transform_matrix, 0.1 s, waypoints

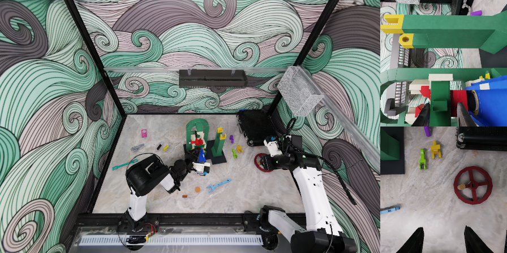R 235 -321 191, 46 7 -89, 15 -99 0, 50. L 336 8 126, 83 -56 -2, -2 1 -100, 33. Camera -126 57 887, 64 0 -76, 0 -100 0
right matrix: 0.875 0.149 0.460 0.235 0.132 -0.989 0.069 -0.321 0.465 0.000 -0.885 0.191; gripper: 0.050
left matrix: -0.562 -0.022 0.827 0.336 -0.827 0.006 -0.562 0.008 0.008 -1.000 -0.022 0.126; gripper: 0.033

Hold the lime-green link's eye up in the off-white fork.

right matrix: 0.905 0.163 0.394 0.240 0.142 -0.987 0.081 -0.317 0.402 -0.017 -0.916 0.195
left matrix: -0.561 -0.012 0.827 0.332 -0.827 -0.002 -0.562 0.008 0.008 -1.000 -0.009 0.126; gripper: 0.034
